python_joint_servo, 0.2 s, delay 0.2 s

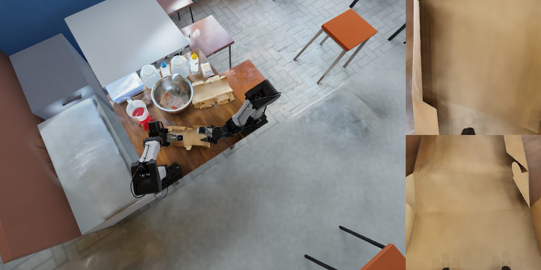R joints 89 90 17 27 26 24, 83 -2 16, 46 62 -64, 80 -60 -1, 40. L joints -25 70 23 -17 15 97, 202 167 22, 27 -41 -87, -74 49 -46, 0. Camera -205 188 1128, 25 -17 -95, -55 -84 0
right.servo_j([1.548, 1.576, 0.305, 0.479, 0.462, 0.424])
right.gripper.move(0.040)
left.servo_j([-0.440, 1.225, 0.395, -0.290, 0.258, 1.701])
left.gripper.move(0.000)

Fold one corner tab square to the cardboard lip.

right.servo_j([1.545, 1.574, 0.312, 0.446, 0.455, 0.414])
left.servo_j([-0.436, 1.262, 0.392, -0.214, 0.295, 1.702])
